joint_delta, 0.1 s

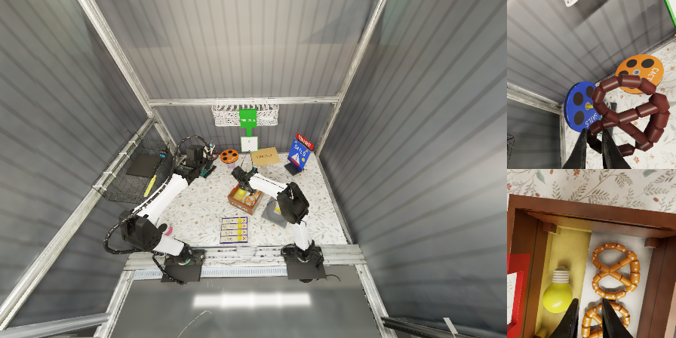R joints 43 115 91 -48 20 62, 363 -35 102, 43 -4 -90, -34 -93 -12, 23. L joints -20 87 79 -21 -20 26, 452 202 309, 89 4 -45, -23 -81 -54, 14. Camera -135 -67 901, 63 1 -78, -2 -100 -2

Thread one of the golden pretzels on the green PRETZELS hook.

R503515506497527506499 L500500500500500500486
